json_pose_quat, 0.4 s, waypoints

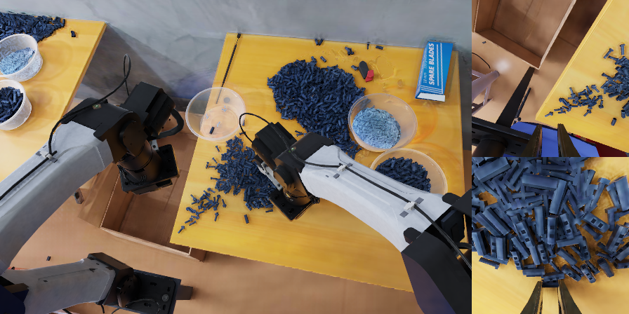R 240 -17 13, -1 -1 -100, 80 -60 0, 17. L 210 252 101, -2 0 -100, 47 -88 -1, 17. Camera 49 -3 720, 36 18 -92, 20 -97 -11
{"right": {"position": [0.240, -0.017, 0.013], "rotation": [0.003, 0.895, 0.446, -0.005], "gripper": 0.017}, "left": {"position": [0.210, 0.252, 0.101], "rotation": [0.002, -0.971, -0.241, 0.009], "gripper": 0.017}}

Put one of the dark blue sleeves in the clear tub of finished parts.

{"right": {"position": [0.248, -0.038, 0.081], "rotation": [-0.008, 0.907, 0.420, 0.016], "gripper": 0.003}}
